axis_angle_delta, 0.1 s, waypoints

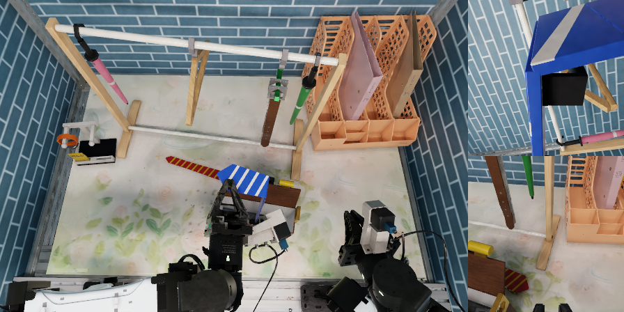R 174 -260 311, 90 13 -41, 14 -99 -1, 10. L 205 -7 415, 100 -3 4, 5 22 -97, 3. Camera 53 -17 922, 38 0 -92, 1 -100 0

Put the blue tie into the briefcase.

right rotation: 0.11 0.99 -0.02 0.4; gripper: 0.9
left position: 0.0 0.0 -7.0; rotation: 0.97 0.23 -0.13 1.4; gripper: 0.0
